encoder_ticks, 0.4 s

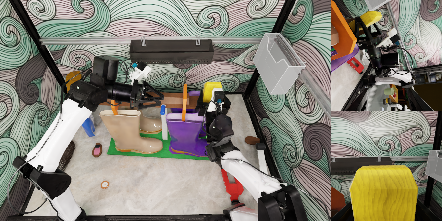R joints 19 73 43 43 23 -5, 403 -231 357, 97 -7 22, -7 -100 -1, 78. L joints -30 101 122 -51 61 -40, 293 -27 441, -5 -97 -24, -41 -20 89, 57. Camera -127 -56 888, 64 1 -77, 0 -100 -1
2266,2875,2538,2537,2306,1989,78,1703,3200,3434,1468,2737,1596,57

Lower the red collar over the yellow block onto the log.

2278,2846,2509,2541,2316,1981,79,1703,3200,3434,1468,2737,1596,58
